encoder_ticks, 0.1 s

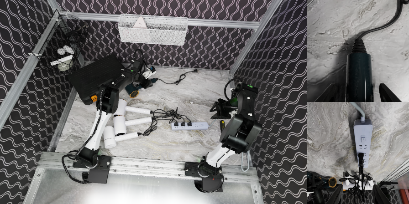R joints -22 98 82 -85 -26 63, 273 -339 161, 1 46 -89, -100 -1 -2, 42. L joints -19 152 130 -35 22 27, 571 38 23, 36 -51 -78, -81 -59 2, 62. Camera -163 -30 988, 51 2 -86, 7 -100 1
1794,3163,2984,1077,1756,2768,42,1832,3775,3525,1653,2301,2361,62

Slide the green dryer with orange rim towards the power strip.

1778,3181,3026,1034,1771,2754,42,1832,3775,3525,1653,2301,2359,24
